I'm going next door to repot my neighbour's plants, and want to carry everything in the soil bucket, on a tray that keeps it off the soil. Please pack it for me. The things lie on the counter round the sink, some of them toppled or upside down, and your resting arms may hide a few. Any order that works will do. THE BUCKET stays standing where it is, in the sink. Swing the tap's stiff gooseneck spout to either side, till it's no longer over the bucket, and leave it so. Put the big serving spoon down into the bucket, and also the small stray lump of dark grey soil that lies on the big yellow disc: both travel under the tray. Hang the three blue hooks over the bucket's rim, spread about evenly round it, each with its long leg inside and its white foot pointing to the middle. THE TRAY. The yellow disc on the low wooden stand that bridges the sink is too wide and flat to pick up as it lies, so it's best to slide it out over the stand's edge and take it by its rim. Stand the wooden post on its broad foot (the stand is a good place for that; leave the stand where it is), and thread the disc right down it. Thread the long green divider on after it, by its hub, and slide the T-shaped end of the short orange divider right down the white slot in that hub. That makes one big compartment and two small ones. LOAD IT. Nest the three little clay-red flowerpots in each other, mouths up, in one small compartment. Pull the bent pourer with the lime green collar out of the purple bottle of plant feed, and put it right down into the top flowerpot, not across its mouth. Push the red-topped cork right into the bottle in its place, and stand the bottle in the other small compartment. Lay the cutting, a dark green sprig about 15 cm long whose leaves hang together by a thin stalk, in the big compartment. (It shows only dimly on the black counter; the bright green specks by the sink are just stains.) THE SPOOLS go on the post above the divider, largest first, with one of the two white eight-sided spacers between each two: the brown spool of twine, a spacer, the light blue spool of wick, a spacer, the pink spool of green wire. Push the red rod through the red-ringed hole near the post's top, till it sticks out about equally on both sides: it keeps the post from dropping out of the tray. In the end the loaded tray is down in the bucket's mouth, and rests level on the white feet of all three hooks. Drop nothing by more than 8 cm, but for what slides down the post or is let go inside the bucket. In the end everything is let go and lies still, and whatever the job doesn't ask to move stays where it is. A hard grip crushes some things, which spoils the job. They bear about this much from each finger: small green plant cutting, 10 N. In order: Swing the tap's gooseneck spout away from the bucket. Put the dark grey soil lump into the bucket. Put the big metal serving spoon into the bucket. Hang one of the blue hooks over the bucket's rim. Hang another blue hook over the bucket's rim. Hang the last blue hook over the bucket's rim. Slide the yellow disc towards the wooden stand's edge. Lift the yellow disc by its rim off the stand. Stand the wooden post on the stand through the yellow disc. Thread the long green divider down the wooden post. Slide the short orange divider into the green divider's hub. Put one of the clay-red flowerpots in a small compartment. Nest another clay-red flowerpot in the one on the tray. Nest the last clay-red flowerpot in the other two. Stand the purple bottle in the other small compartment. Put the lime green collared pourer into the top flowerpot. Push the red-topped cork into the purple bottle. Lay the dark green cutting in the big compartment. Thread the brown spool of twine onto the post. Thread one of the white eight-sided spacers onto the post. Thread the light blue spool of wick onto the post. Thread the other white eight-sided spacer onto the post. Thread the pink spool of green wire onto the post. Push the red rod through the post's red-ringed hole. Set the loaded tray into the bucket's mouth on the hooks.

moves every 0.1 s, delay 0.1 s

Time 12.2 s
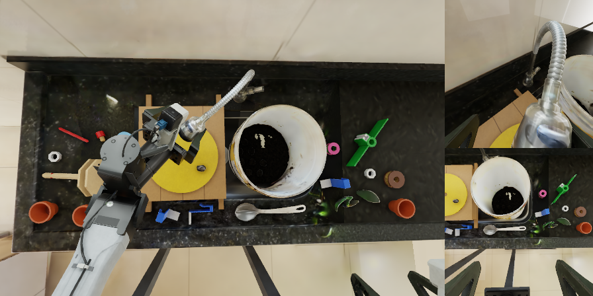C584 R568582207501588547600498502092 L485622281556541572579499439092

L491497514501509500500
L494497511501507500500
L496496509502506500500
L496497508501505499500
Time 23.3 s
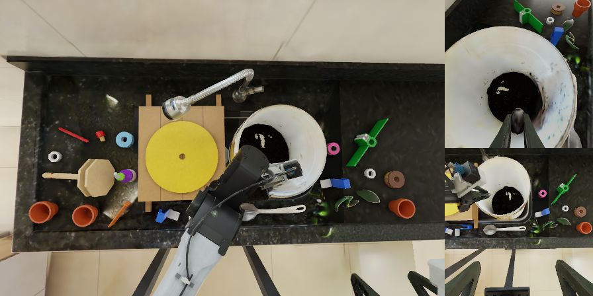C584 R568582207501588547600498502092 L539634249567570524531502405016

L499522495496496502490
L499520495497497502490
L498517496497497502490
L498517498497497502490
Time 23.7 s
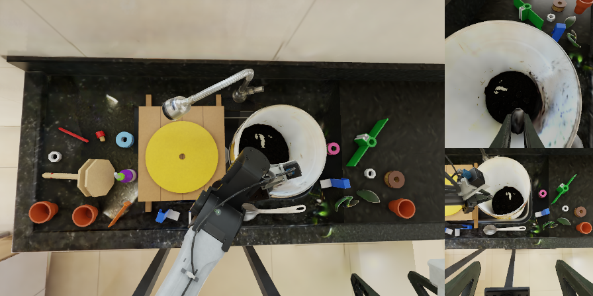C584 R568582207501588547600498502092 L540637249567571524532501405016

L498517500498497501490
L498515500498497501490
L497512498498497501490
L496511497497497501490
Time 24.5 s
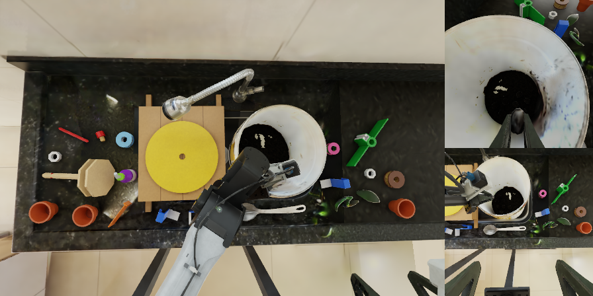C584 R568582207501588547600498502092 L540640249566571524533501406016

L498505498
L500502499
hold
hold
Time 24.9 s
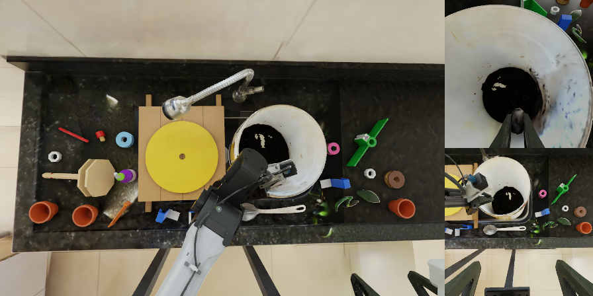C584 R568582207501588547600498502092 L539642249565572524534500406016

L501499500501500500516
L500499500501500500516
L500499500500500500513
L500498500
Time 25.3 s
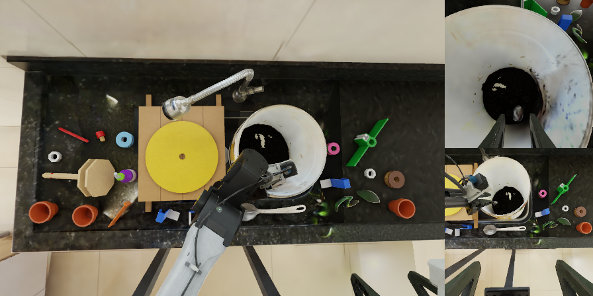C584 R568582207501588547600498502092 L540642248565572524534500406031

L500497501
L500497501
L500497501
L500497501
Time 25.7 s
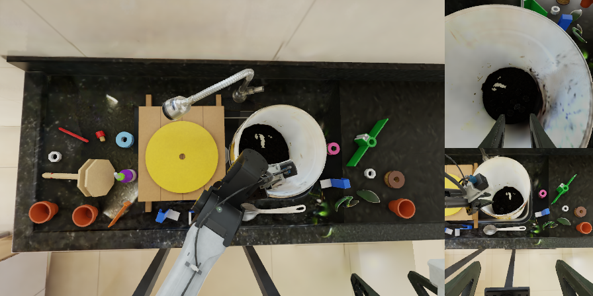C584 R568582207501588547600498502092 L540642248565572524534500406031

L500497501
L500497501
L500497501
L500497501
L500497501
L500497501
L500497501
L500497501
L501497501
L500497501
L500497501
L501497501
L500497501
L500497501
L500498501
L500498501
L500498501
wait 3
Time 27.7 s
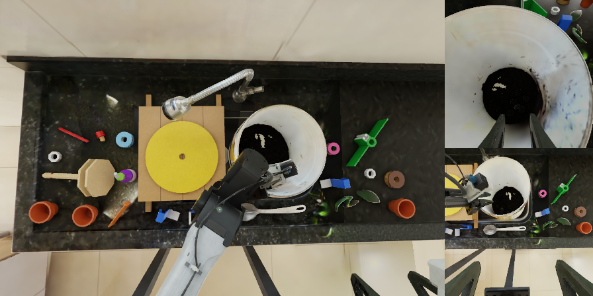C584 R568582207501588547600498502092 L540642249565572524534500406031

hold
R496508500499504504460 L492487499501500499500
R493517500499507507460 L484474497502500498500
R490524500498510511465 L478463495502501497500
R490517498499508510482 L478465497503501498500
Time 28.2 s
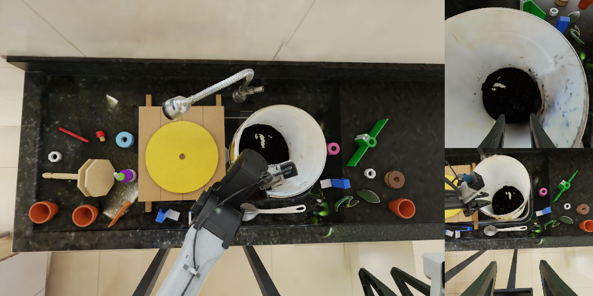C584 R568587208500589546600502496044 L538637248566571524534499406031

R489519497499511512492 L473471493502500499500
R489524498499515513500 L468482485500499501500
R490520497499512511500 L474492485
R490518497498512511500 L468493488500494502500
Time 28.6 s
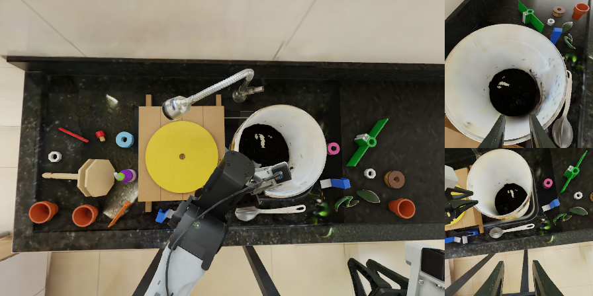C584 R566594208496590544598512484036 L530627247567569526536500407031

R491517498499512511500 L462496487499489502500
R490521497499513511500 L454497487499485503500
R492515497499509509500 L463497494500487502500
R492515497499510509500 L463497493499486502500
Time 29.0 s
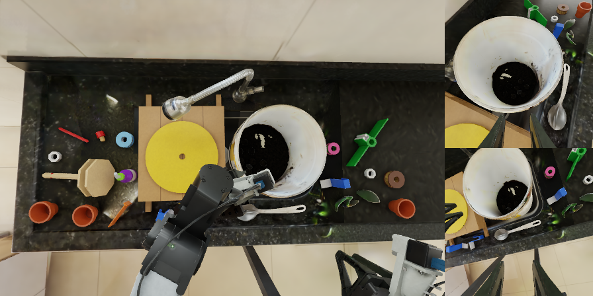C584 R564601208493590543594520472036 L520624243564570532545501410031

R492516499499511510500 L459501488497485502500
R491521497498512511500 L452502484496483503500
R492515497499509509500 L463500490498487502500
R492514497499510509500 L464500490498487502500
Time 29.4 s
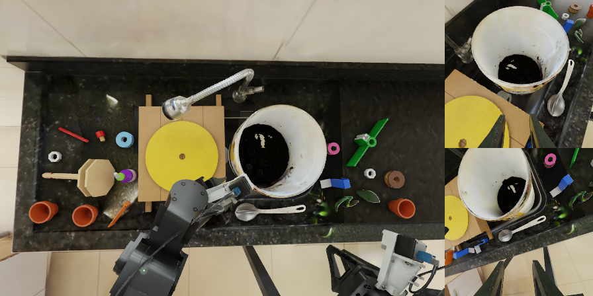C584 R563607208491590542588527461036 L509622239559571538555499417031

R492515498499510509500 L461505485496486503500
R491520497498512510500 L453506481495484504500
R492516497498509509500 L461504485496487503500
R492516497499510509500 L461503486497487503500
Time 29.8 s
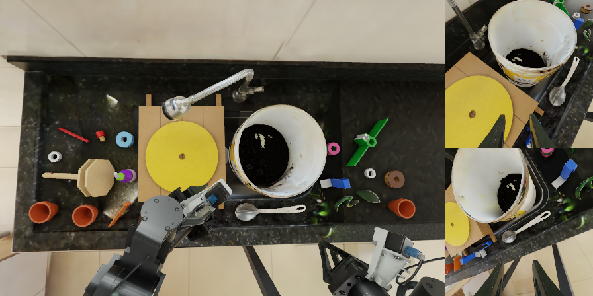C584 R562613208488590542581533451036 L498621235553573543565498424031

R492517499499511510500 L458506483496486503500
R491521497498513511500 L452506480495484504500
R492515497498510509500 L463505485496487503500
R492516497498510509500 L464504486497487503500
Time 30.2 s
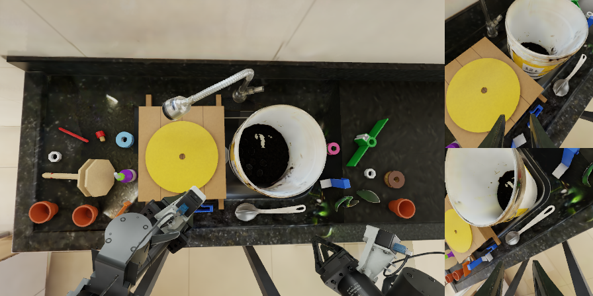C584 R561619208486590542571539442036 L487618232547574548574497432031

R492519499498510510500 L460507483496486503500
R491524497497512511500 L453507480495484503500
R493518496497509509500 L464506485497487503500
R493519496497510509500 L464506485497487503500
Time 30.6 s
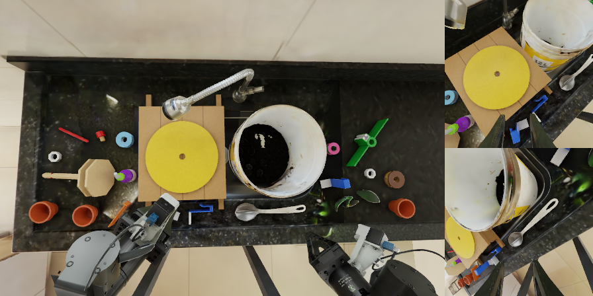C584 R559625208483589542561543434036 L476616228540575553581497442031

R492521498497511510500 L461508482495486503500
R492526496496512511500 L453507479494484503500
R493519496496509509500 L465506485496488503500
R493520496496510509500 L466506484497488503500
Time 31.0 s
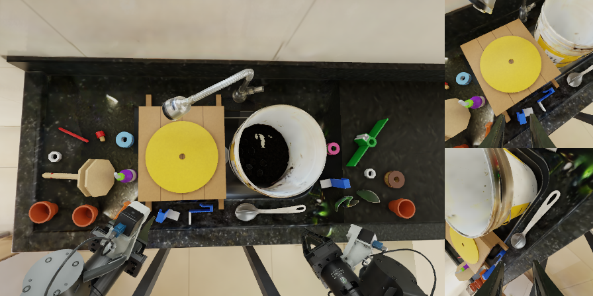C584 R558631208480588543550547427036 L465614224533577555588497453031

R493521498496511510500 L462508481496487503500
R492526496495512511500 L454507478495485503500
R492521495495509509500 L466507484496489503500
R493520495496510509500 L468504486497490503500
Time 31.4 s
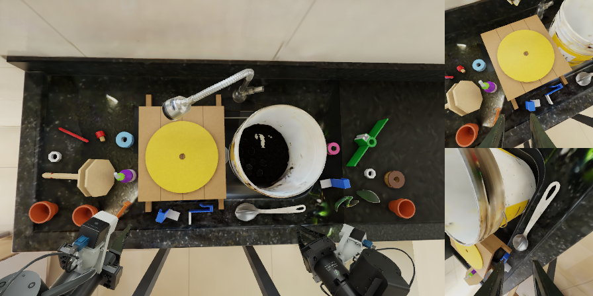C584 R557637208478587544538549421036 L453612220525578558593497464031

R493521497497510509500 L465501485497489503500
R492525496495512511500 L458495485499487504500
R492521494495509509500 L467493489501490504500
R492521495495510510500 L466494489500491504500
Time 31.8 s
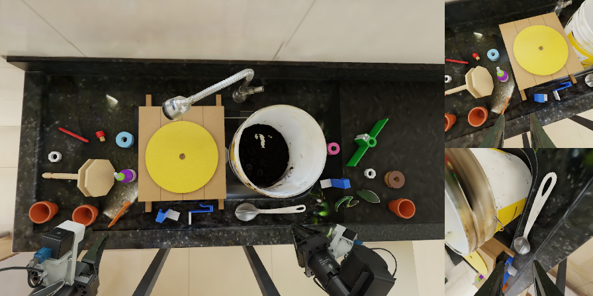C584 R556643208476586545525550417036 L443610216517579559597497476031

R491523496496511510500 L462496486498490504500
R491527494495512512500 L458495485498488503500
R492521492495509509500 L472495490499493503500
R492518496495508508500 L476496491499494503500
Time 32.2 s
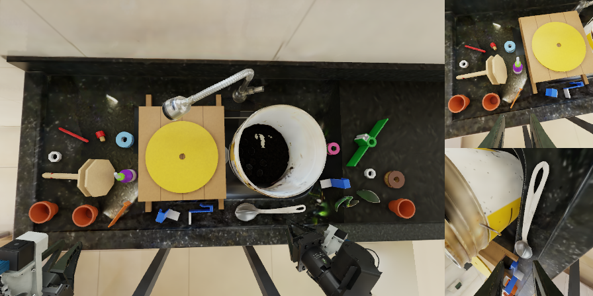C584 R555649208474585546511551414036 L431609212509581558599497489031

R492516500497507507500 L477499491499494502500
R492518500497506506500 L475500490499493502500
R492517497497505506500 L479499491499494502500
R493514497497505505500 L484499493499496502500
